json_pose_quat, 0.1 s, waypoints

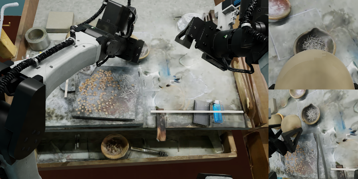R 342 -185 265, 52 37 -77, -16 -84 -51, 94. L 450 -22 124, 54 -34 -77, -44 -90 9, 86. Camera -3 -1 703, 45 -6 -89, -3 -100 6
{"right": {"position": [0.342, -0.185, 0.265], "rotation": [0.236, -0.929, 0.147, -0.242], "gripper": 0.094}, "left": {"position": [0.450, -0.022, 0.124], "rotation": [0.115, 0.920, -0.198, 0.317], "gripper": 0.086}}

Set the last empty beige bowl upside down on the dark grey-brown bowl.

{"right": {"position": [0.329, -0.194, 0.256], "rotation": [0.207, -0.937, 0.153, -0.236]}, "left": {"position": [0.442, -0.018, 0.117], "rotation": [0.079, 0.924, -0.240, 0.289], "gripper": 0.075}}
